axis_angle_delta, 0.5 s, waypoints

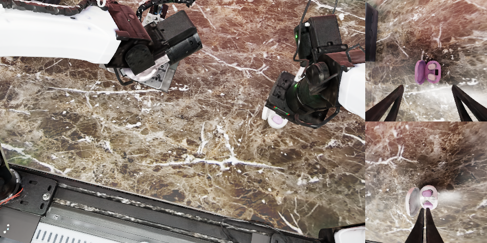R 263 -186 56, 22 17 -96, -21 -95 -21, 3. L 291 113 69, 49 25 -84, -1 -96 -29, 91. Camera -94 -70 700, 40 10 -91, 23 -97 0

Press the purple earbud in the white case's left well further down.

right position: -0.5 0.3 0.8; rotation: 0.74 0.04 0.67 4.7; gripper: 0.2
left position: 0.0 0.0 0.0; gripper: 9.2
